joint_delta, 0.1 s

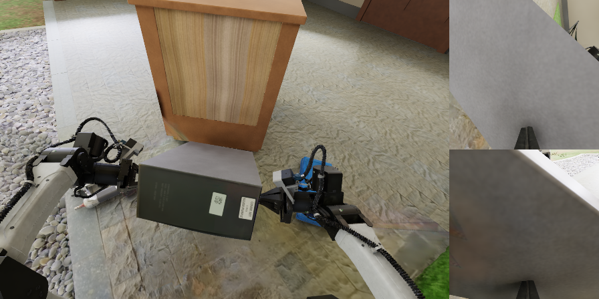R joints 3 70 53 -23 -72 -31, 268 -136 280, 18 96 -20, 97 -21 -13, 0. L joints 2 96 87 -69 68 0, 333 165 279, 11 -92 -37, -18 -38 91, 0. Camera 27 -6 789, 63 -7 -77, -3 -100 6

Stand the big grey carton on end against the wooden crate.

R498532582545504607500 L460521577523556360500
